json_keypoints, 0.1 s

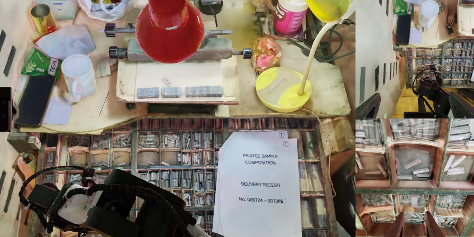R 198 167 -112, 18 -1 -98, 2 -100 2, 28. L 273 271 310, 45 0 -89, 0 -100 0, 94. Camera -36 -48 824, 49 -1 -87, -1 -100 0
{"right": {"points": [176.6, 168.4, 6.2, 197.9, 190.8, -112.2, 199.0, 143.1, -111.4]}, "left": {"points": [218.4, 271.1, 416.6, 272.7, 214.3, 309.5, 273.0, 328.3, 309.8]}}

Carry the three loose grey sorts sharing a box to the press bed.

{"right": {"points": [174.5, 166.1, 6.0, 194.1, 185.1, -113.2, 194.8, 137.3, -111.1]}, "left": {"points": [218.2, 271.0, 416.7, 272.6, 214.2, 309.6, 273.0, 328.2, 310.0]}}
